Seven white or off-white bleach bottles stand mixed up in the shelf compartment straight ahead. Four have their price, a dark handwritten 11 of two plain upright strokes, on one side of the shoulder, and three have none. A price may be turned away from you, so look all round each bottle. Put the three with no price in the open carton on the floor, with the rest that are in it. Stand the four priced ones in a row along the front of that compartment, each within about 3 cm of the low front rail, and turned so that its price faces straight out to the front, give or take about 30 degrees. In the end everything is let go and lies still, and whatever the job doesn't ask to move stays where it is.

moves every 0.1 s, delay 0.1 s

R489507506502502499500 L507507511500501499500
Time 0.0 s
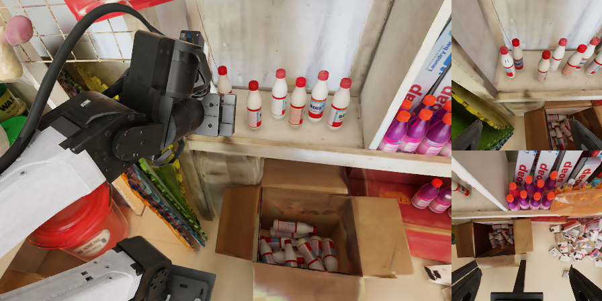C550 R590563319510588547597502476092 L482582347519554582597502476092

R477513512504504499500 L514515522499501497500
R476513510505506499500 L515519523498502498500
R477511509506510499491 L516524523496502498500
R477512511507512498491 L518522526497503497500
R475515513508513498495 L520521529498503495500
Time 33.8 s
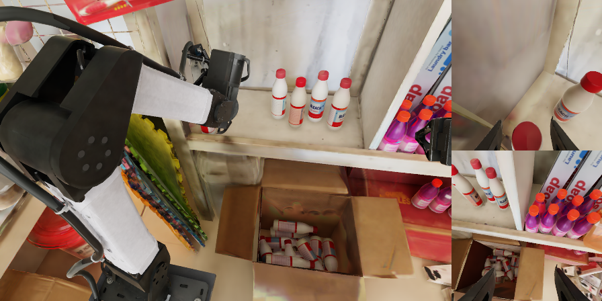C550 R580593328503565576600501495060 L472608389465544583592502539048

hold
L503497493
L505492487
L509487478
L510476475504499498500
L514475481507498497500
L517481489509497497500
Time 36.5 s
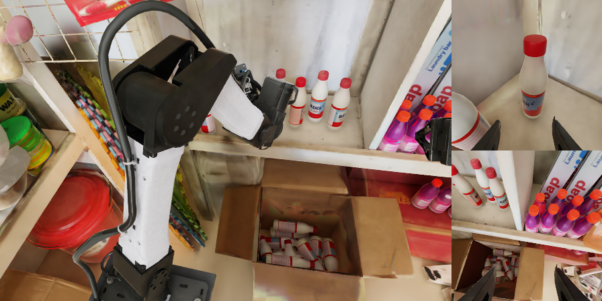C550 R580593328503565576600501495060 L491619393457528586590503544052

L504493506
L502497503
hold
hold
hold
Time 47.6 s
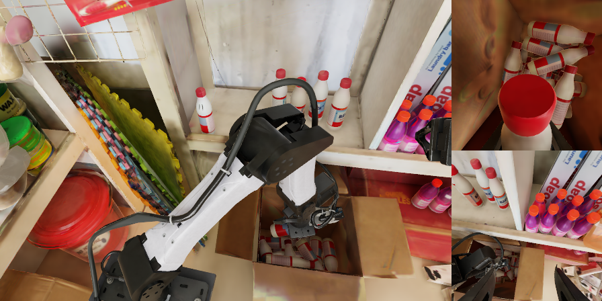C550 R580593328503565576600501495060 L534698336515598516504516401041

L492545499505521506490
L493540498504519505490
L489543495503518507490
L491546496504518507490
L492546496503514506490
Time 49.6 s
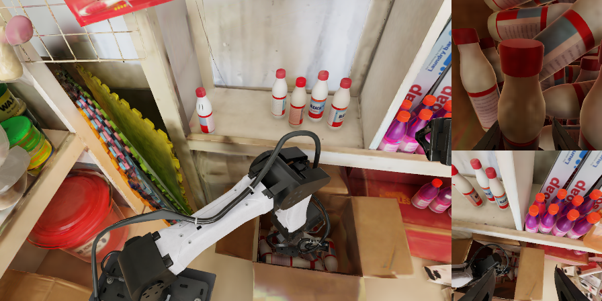C550 R580593328503565576600501495060 L528727336509597521473522406052

L518438500494484491500
L518437499493480490500
L512440495491477492500
L508443492490476493500
L508446493491476493500
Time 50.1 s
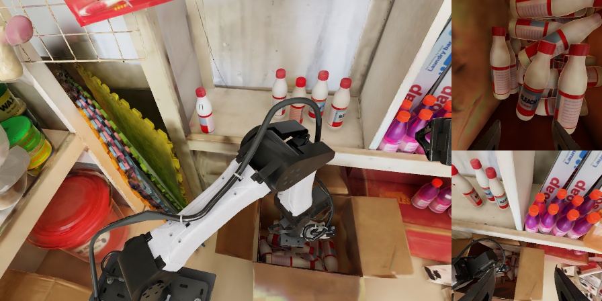C550 R580593328503565576600501495060 L529707335508599515491516402052

L509448494492477493500
L508463496495483494500
L508477498497489494500
L504488497497493496500
L502491496497496497500
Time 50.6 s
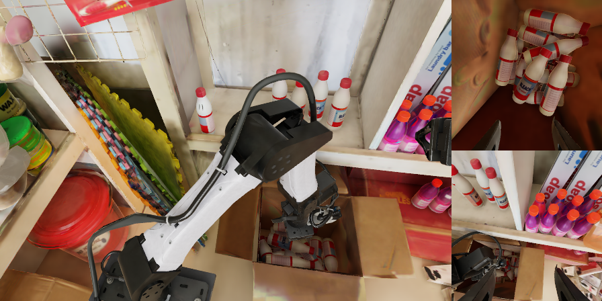C550 R580593328503565576600501495060 L531694334509599512511511401052

L503491497498497497500
L503491497498497497500
L504491499499498497500
L505492500
L503496501
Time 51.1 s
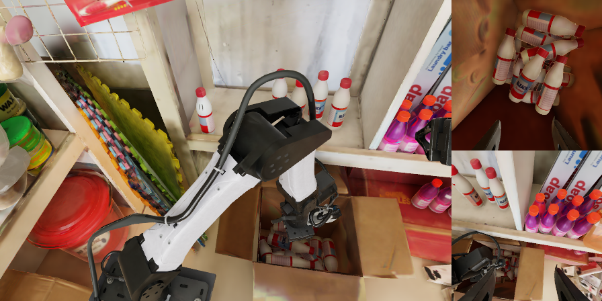C550 R580593328503565576600501495060 L531693333510599510514509401052

L500499500
hold
hold
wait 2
L499485498498494500500
L499471496496488500500
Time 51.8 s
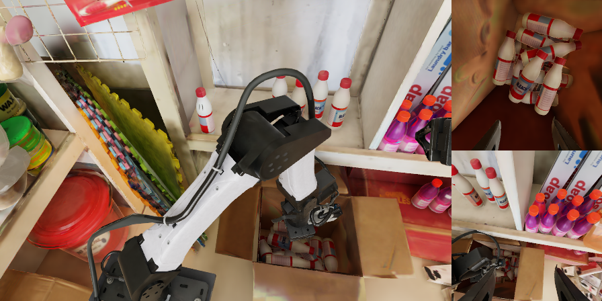C550 R580593328503565576600501495060 L531692332510599509515508401052

L501454497496483499500
L503447500497480496500
L497444503499483493500
L490444507502486490500
L483444511504491489500
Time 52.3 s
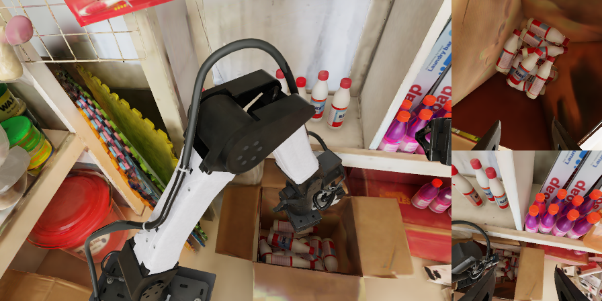C550 R580593328503565576600501495060 L530671331512599508532504405052

L479443515505493488500
L479443517506495487500
L480443517507497486500
L482446520508499486500
L483449524508500486500
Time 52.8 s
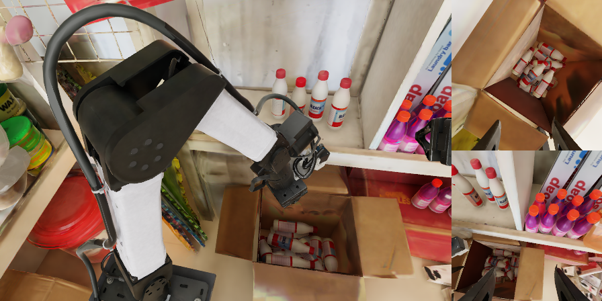C550 R580593328503565576600501495060 L523645338531593520544504410052

L485454531508501485500
L486457535508501484500
L488459537508502484500
L491458538508503483500
L495457543509504482500
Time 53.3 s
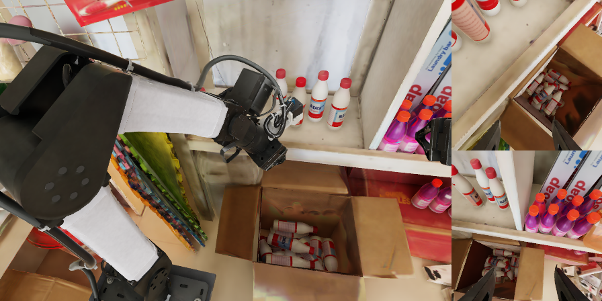C550 R580593328503565576600501495060 L515625353549581532551504414052

L500453550511504481500
L503452556512504480500
L503458557510504481500
L502471549507504484500
L503481537504504488500
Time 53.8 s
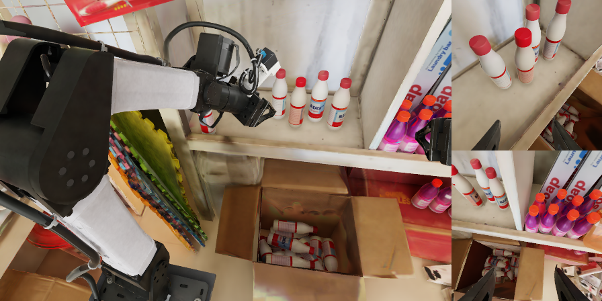C550 R580593328503565576600501495060 L513608372565562544554503416052

L504485528503504490500
L504487525503503492500
L502490523502502493500
L502493521501501494500
L501495519501501495500
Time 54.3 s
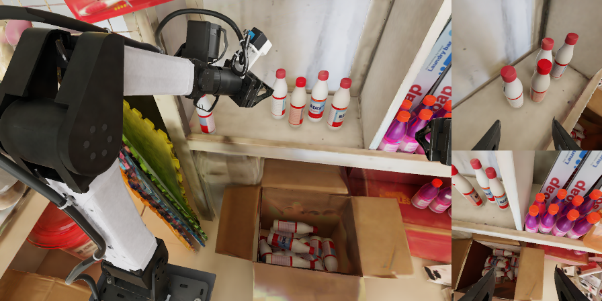C550 R580593328503565576600501495060 L513602383574550545552501415052

L501496517501500496500
L501496517501500496500
L501496517501500497500
L500497518500500497500
L500497517
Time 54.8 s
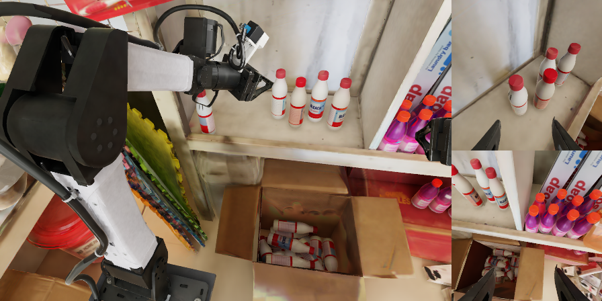C550 R580593328503565576600501495060 L513599386576546546552499415052

L500499514
L501501511
L500503510
L500503510
L500503510
L500503510
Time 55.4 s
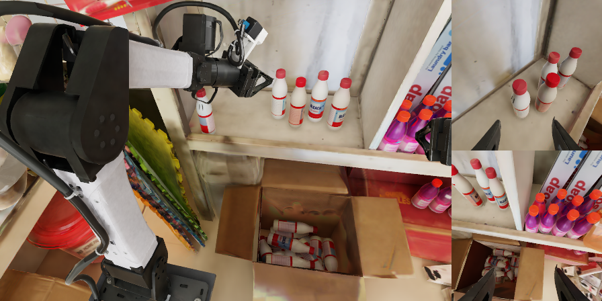C550 R580593328503565576600501495060 L513598388577545546552499414052

L500503507
L500501504
L500499502
hold
hold
